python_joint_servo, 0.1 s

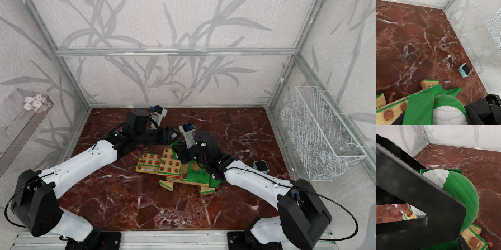R joints 40 79 48 6 -9 16, 312 -12 216, 59 69 -42, 62 -72 -31, 31. L joints -34 87 68 -13 22 -30, 341 0 253, 44 -75 -49, -45 -66 60, 52. Camera -130 -57 876, 64 0 -77, 0 -100 -1
right.servo_j([0.691, 1.383, 0.830, 0.110, -0.155, 0.277])
right.gripper.move(0.031)
left.servo_j([-0.587, 1.522, 1.195, -0.232, 0.389, -0.528])
left.gripper.move(0.052)

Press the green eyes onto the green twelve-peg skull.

right.servo_j([0.690, 1.378, 0.826, 0.121, -0.156, 0.282])
right.gripper.move(0.000)
left.gripper.move(0.016)
